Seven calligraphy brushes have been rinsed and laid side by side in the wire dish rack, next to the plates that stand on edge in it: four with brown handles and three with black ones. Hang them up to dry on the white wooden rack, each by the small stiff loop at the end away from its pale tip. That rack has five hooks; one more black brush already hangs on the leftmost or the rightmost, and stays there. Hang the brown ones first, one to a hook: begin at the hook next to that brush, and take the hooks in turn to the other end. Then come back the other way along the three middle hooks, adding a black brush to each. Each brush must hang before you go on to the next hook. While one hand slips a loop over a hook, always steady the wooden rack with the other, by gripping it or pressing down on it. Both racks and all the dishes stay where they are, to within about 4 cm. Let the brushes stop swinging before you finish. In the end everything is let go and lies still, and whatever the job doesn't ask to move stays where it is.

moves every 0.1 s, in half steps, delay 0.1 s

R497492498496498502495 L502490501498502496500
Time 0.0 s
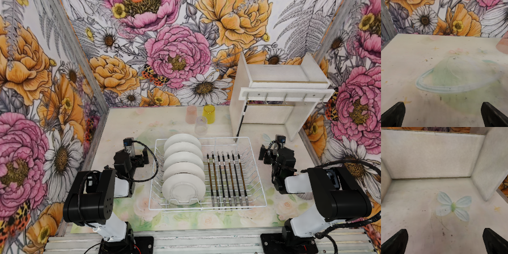C550 R599698382517529594598495483093 L432696382494534594600497508093

R496484495493498503495 L503478502497504493500
R488460490484494506484 L507444507495508482500
R482434487476490511486 L512406515495512471500
R470420481467488515477 L514382519491516461500
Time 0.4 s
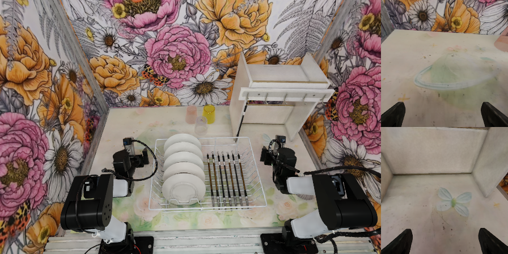C550 R599696380516534593599495485079 L432693382497538593600494506093

R461434468455486519484 L523386512483522456500
R454474452443486519477 L529414502474524455500
R448502441439484518484 L534434495469524455500
R449514442445486515492 L535454489472522459500
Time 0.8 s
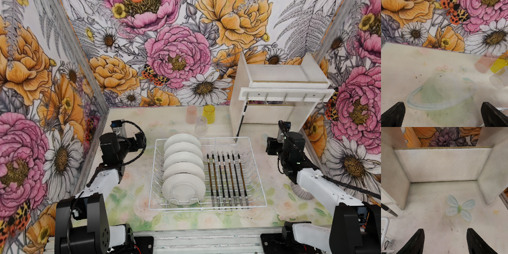C550 R594680380507546589600501492049 L433672387510537592597476499093

R446504440451488514485 L549450490475520461500
R442486442455488514485 L561440494479520458500
R450476452465490514492 L556440498485518464500
R450480456466492512489 L571448500486518465500
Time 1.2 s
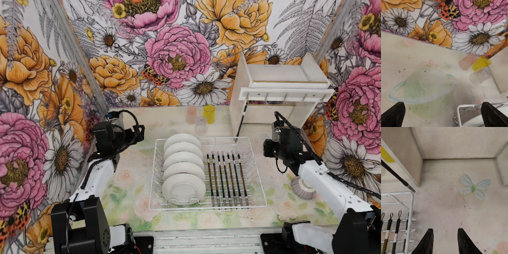C550 R585679373497565576600506499031 L438664387524544587591459496093

R447492457462494511490 L583462500484518466500
R439496459462494511494 L592468504484518466500
R433502464463496510495 L593466507484516466500
R428512464461496509500 L592464508486514465500
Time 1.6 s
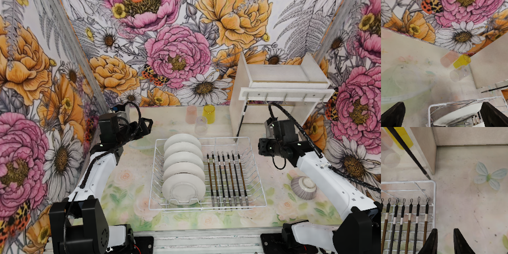C550 R575677368489576565599512503019 L450659388537545581583445492093

R423516468462498507500 L593462509488512466500
R423520472464500505500 L593462509488512466500
R422520477464500505500 L594460512488512466500
R421520479465502504500 L590456514490512468500
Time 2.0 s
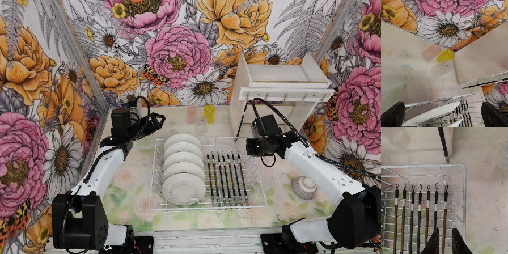C550 R562680365484585549599515505016 L465656389549544575574433491093

R420522480466502505500 L592454516491512466500
R420522478466502505500 L593450514491512466500
R421522479466500505500 L595446515494512465500
R431526482471502498500 L594440517496512465500
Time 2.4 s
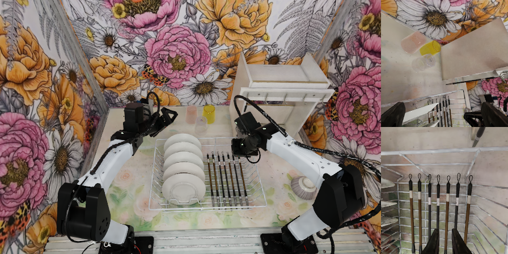C550 R548684363482592535598518505016 L479654391559543568563423494093

R440530483475502494500 L594438517496512465500
R450536482478502491500 L595438518496512465500
R466528486483504489500 L595436518498512466500
R479520492489504491500 L596438516498512466500
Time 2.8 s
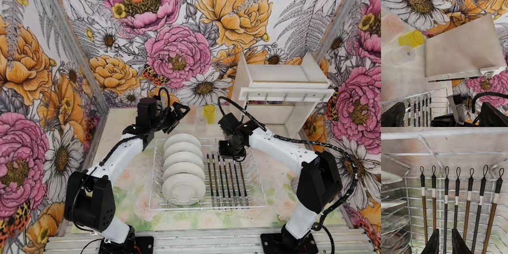C550 R537690362483596524599516504016 L494650393568538562551414497093

R486514491492504490500 L595436515497512463500
R496504495495502492500 L595436515497512463500
R500500496497502493500 L595434515497514463500
R508498495497502493500 L596432513497514463500
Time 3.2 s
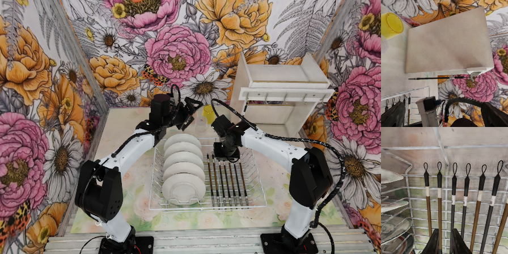C550 R533693361485597521599515503016 L509647395576531556538407500093

R508496495497502493500 L595434515497514463500
R508496495497502493500 L594436517497514463500
R508496495497502493500 L586442517498512466500
R507498497 L559448511503508473500
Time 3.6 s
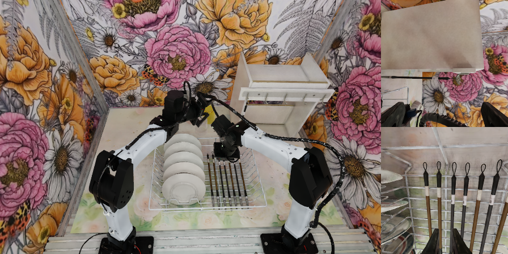C550 R534692361486597521599514502016 L524643398583522551524403504093

R505502496 L549454509503508476500
R504504498 L542454512504508479500
L544456516506508480500
L544462513505508482500
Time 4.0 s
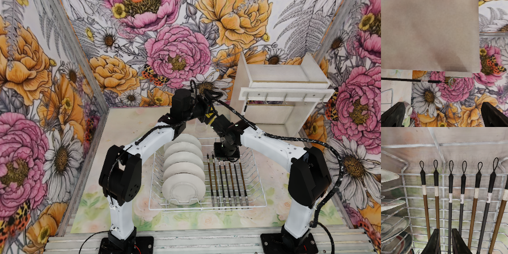C550 R535692361488597520599512502016 L531641400586517548516401507093

L538466507505508484500
L532464506507506485500
L527462503509506486500
L527462503509506486500
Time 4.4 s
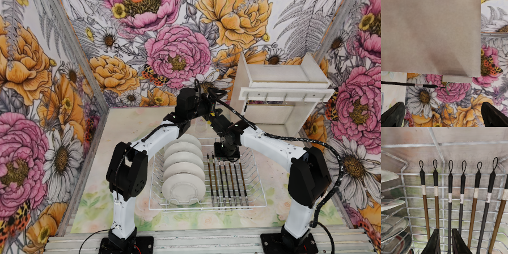C550 R535692361488597520599512502016 L536641403587514547511401508093

L527464503507506488500
L527466505507506488500
L522468502507506488500
L517470499508506491500
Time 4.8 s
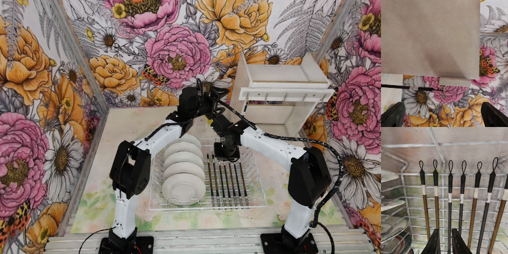C550 R535692361488597520599512502016 L538641404588512546508401509093

L512470496508504491500
L510468495510504492500
L510468495510504492500
L510470495509504494500
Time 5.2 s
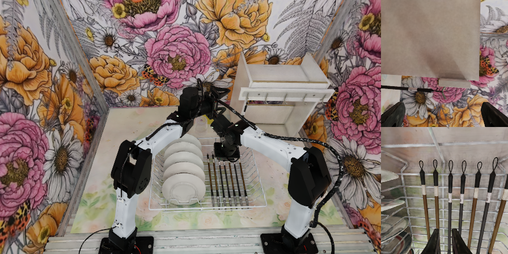C550 R535692361488597520599512502016 L539640404588510546507401509093

L510474495508504495500
L507480497505502496500
L503492499
hold
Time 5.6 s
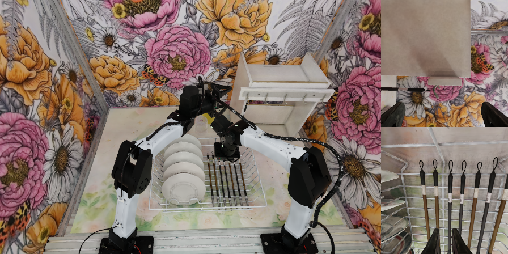C550 R535692361488597520599512502016 L540636404589506545504400505093

L499504502
L500504500
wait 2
R497508501501500503500 L509502501
R493516500 L518502502
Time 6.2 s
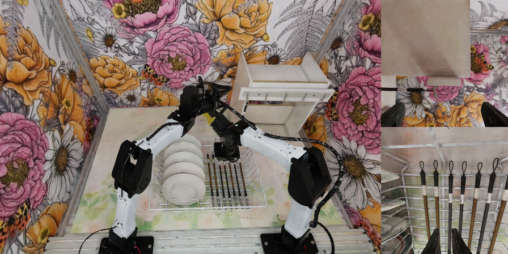C550 R534692361488597520599512502016 L540636404589506544504400505093

R488534500500500507500 L530502505
R484554495496500510500 L536504506
R482570491494500513500 L537508509
R475572494496500514500 L534512514495496504500
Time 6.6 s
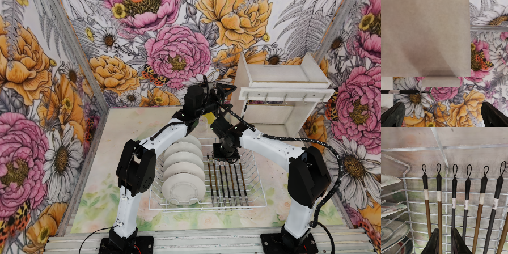C550 R533696362485597521599515502016 L546635403591504542503400503093

R474566496498500515500 L529514518495496504500
R473558497499500513500 L522516521495494504500
R479542499500500512500 L513516517494494506500
R482536498499500509500 L513516517494494506500
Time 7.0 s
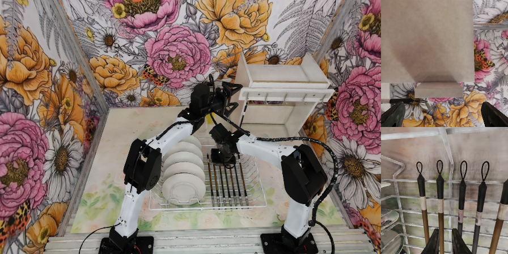C550 R530706362481596521598519502016 L551635405591503542503400502093

R487534494498500506500 L514514516494496506500
R491530492 L513512513495496504500
R498526489 L513516513494496506500
R500518488 L513518513494496506500
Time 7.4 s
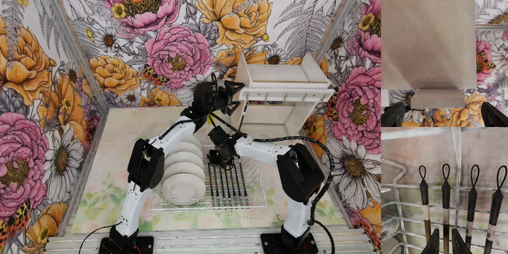C550 R528709363478595522598522502016 L554635406591504542503400503093

R503514488 L515516514495496504500
R504514486 L510516511495496504500
R505516484 L510518511494496506500
R504512486 L510516514494496506500
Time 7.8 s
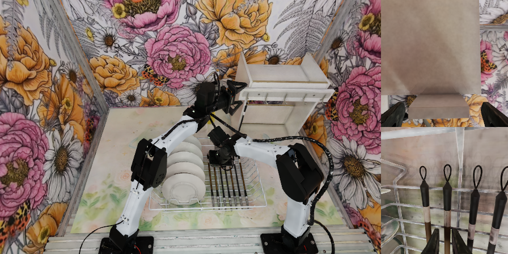C550 R528710363478595522597522502016 L556635408591504542503400503093

R503510488 L510512514495496504500
R505510489 L505516510495496504500
R503510488 L500518507494496506500
R503510488 L498516506494494506500
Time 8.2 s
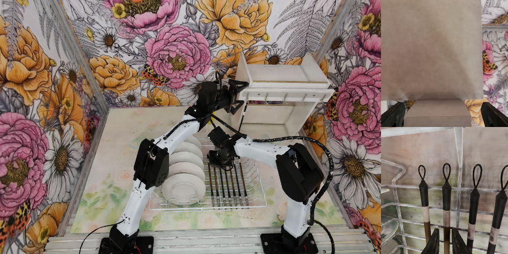C550 R528710363478595522597522502016 L558635409591504542503400503093

R503510488 L498514506495494504500
R505510489 L498512506495496504500
R505510489 L500510504
R502510489 L499508502
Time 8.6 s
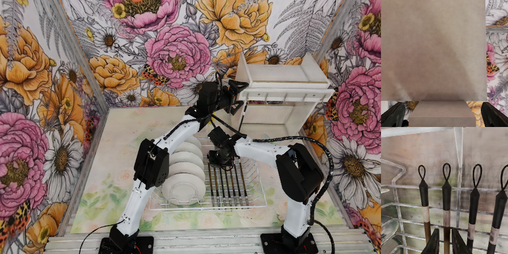C550 R528710363478595522597522501016 L558636409590505543504400504093

R503510488 L499506502
R505510489
R505510489
R503510488
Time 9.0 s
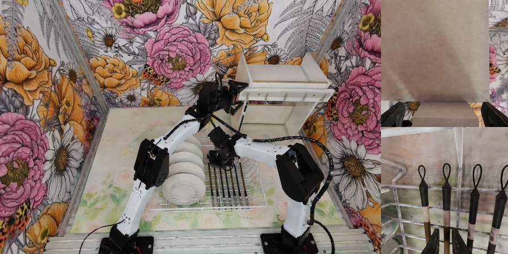C550 R528710363478595522597522501016 L557637409590506544505400505093

R501504487
R500498486
R500498486
R501500484
R501504484
R501508484
R501508484
R501506484
R501506484
R501506484
R501508484
R501508484
R501506484
R501506484
R501506484496498500484 L500500500500500500460
R501508484496498500484 L500500500500500500460
R501504487497498501494 L500500500500500500474
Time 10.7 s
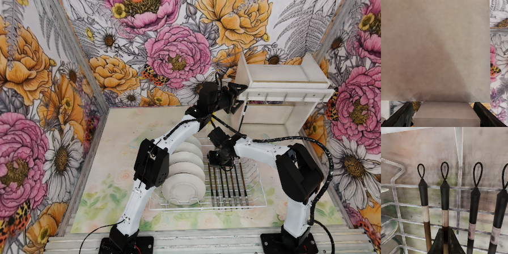C550 R528710362478595522597522501006 L558637409590506544504400505067

R503504488496500500494 L500506500499500502488
R503504488496500500494 L499504502499500502489
R503504488 L500506500499500502489
R503504488 L500506500
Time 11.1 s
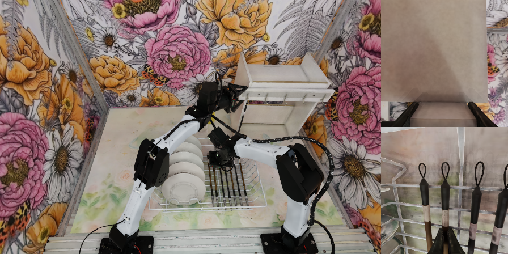C550 R527710362477595522597523501006 L558636409590506544504400504060

R503504488 L499504502
R503504488 L500506500
R503504488 L500504500
R503504488 L500504500
R503504488 L500504500
R503504488 L500504500
R504504490 L500504500
R505488496 L500504500
R507474504 L499504502
R511450505 L500504500
R515428510 L500504500
R526398523510500504495 L499504502
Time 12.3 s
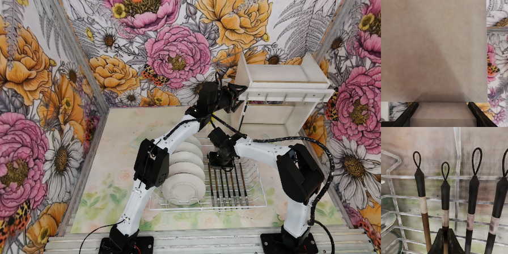C550 R529709359479596516598521500006 L558636409590506544504400504060

R539370532517500506495 L500504500
R560348536525502506495
R571336538529504507495 L500504500
R587346534534504502495 L500504500
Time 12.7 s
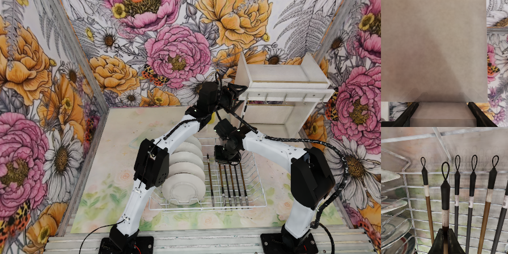C550 R534695360478596519597523499006 L558636409590506544504400504060

R599358530537504497495 L500504500
R616376526541504491495 L500504500
R628386526547504485495
R622402525546504484495 L500504500
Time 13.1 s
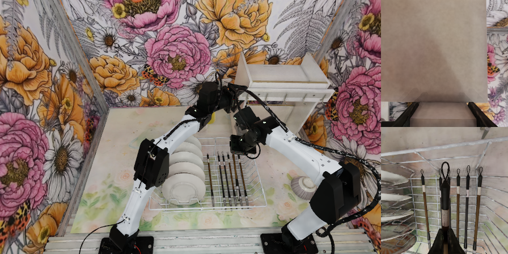C550 R548677362477592532597525499006 L558636409590506544504400504060

R612420521542502482495
R599432523538502481495
R573450523530500483495
R574444528537502483495
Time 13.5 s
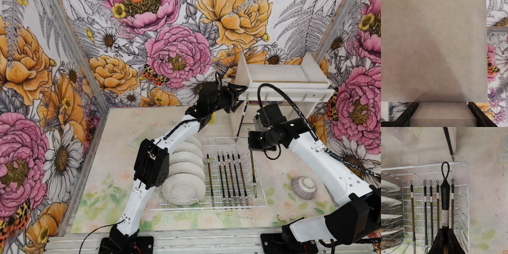C550 R563667362482587546598520500006 L558636409590506544504400504060

R580438531547504482495
R574438533547506485495
R559434545558506487495
R543438556564504488495
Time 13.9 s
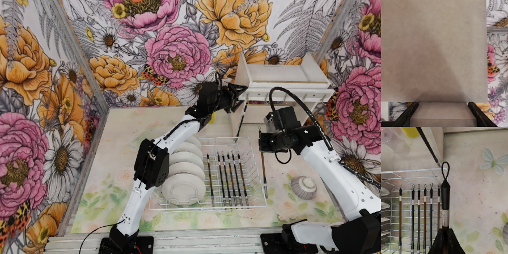C550 R572665361487582556599515501006 L558636409590506544504400504060

R533448564570506490495
R526442571576508491495
R519432578583510493495
R515422581587510493495
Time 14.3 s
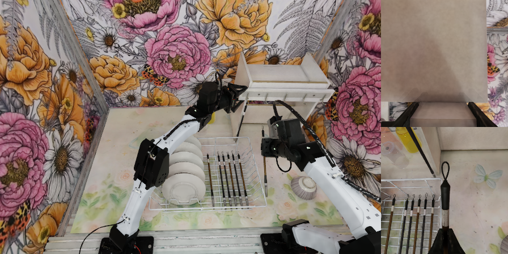C550 R576668364489570570599511504006 L558636409590506544504400504060

R514414580590510496495
R513406577592510497495
R512398574594512498495
R512390571594512498495
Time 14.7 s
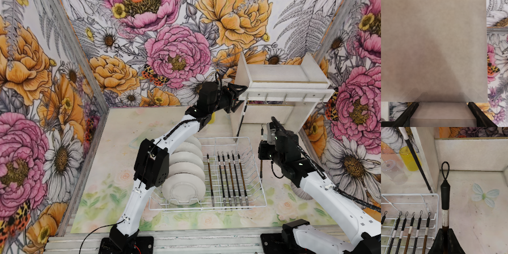C550 R576672370491550586600507506006 L558636409590506544504400504060

R512384567595512499495
R516382565597514500495
R516386557596514502495
R517382551596514502495
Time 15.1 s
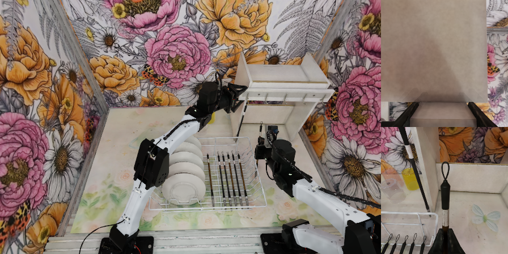C550 R576674377492526596600503507006 L558636409590506544504400504060

R518372547591514503495
R522376540581512504494
R526384530569512503494
R525390520559512504495
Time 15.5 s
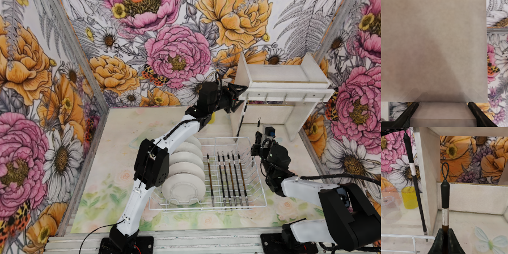C550 R574672384493501600600500507006 L558636409590506544504400504060

R529398518549512505495
R530408516542512505495
R530418519535510505495
R528422523530510505495
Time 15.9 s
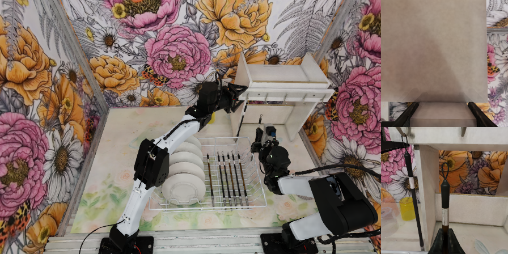C550 R575669387494491599600500506006 L558636409590506544504400504060

R525420520530510505495
R522418518530508505495
R519420515530508505495
R520420513530508505495
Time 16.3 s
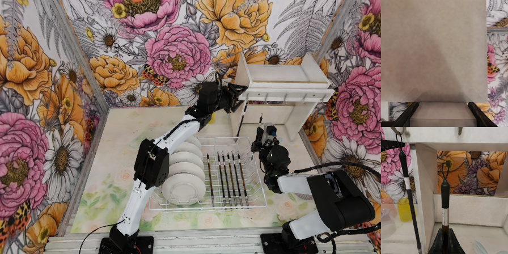C550 R576669388494491599600500506006 L558636409590506544504400504060

R520422513530508505495
R520420513528508504495
R518430509527508503495
R511448502519506503495
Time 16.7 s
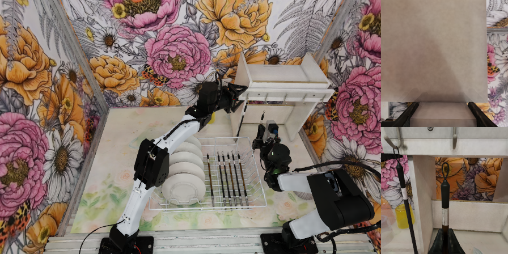C550 R577664390496485599600500504006 L558636409590506544504400504060

R507468497513504501495
R507484497506504502495
R506492499
R504498500
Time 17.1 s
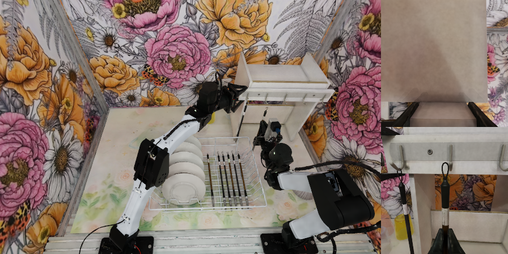C550 R578659390497478598600501503006 L558636409590506544504400504060

hold
hold
hold
hold
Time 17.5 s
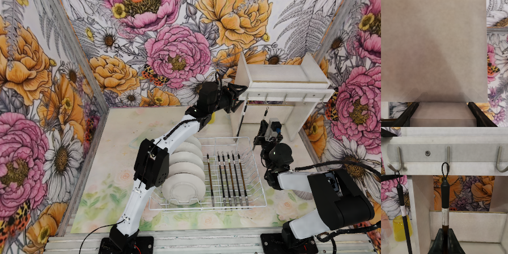C550 R579659390498478598600501502006 L558636409590506544504400504060

hold
R501500506
R504500509
R504502512
R504508517
R500514519
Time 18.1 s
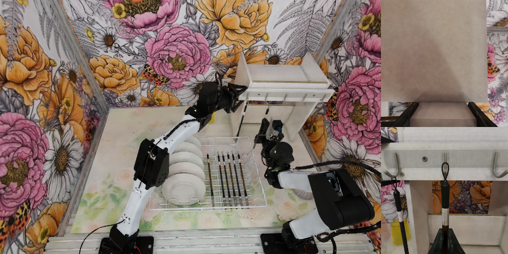C550 R580657391500476597600502501006 L558636409590506544504400504060

R499514516496496500495
R496514510496496500495
R494514506496496500495
R492514505496494500495
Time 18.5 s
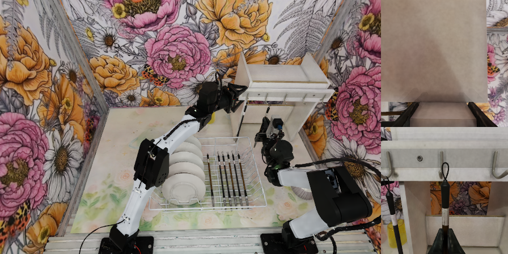C550 R581657393501476597600502500006 L558636409590506544504400504060

R492514505496494500495
R492514505496494500495
R493512503
R496508502
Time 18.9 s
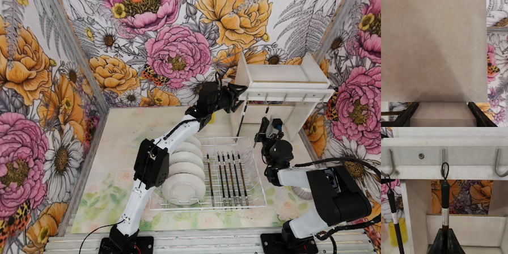C550 R580658393499477597600501501006 L558636409590506544504400504060

R499506502
R500506500
R500504500
hold
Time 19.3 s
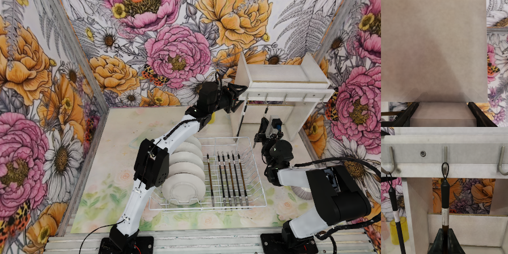C550 R580659393498478597600501502006 L558636409590506544504400504060

hold
hold
hold
hold
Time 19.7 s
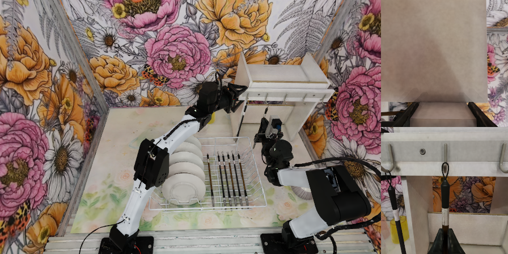C550 R580659393498478598600501502006 L558636409590506544504400504060

hold
R498500503
R493500507
R497500512
R500500514
R501500513
R501500513
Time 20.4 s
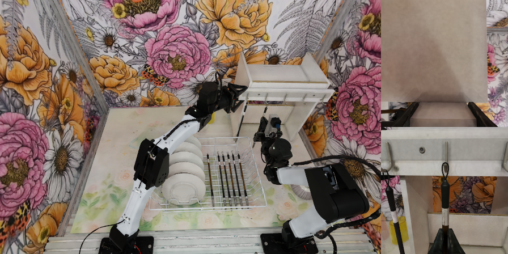C550 R579659395498478598600501502006 L558636409590506544504400504060

R501504513
R502506515
R500506514
R500504514
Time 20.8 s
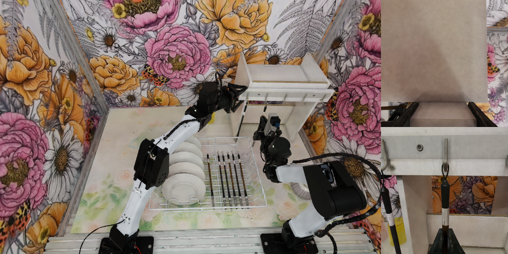C550 R579660397498479598600501502006 L558636409590506544504400504060

R502500508
R501496506
R502494501
R500494500
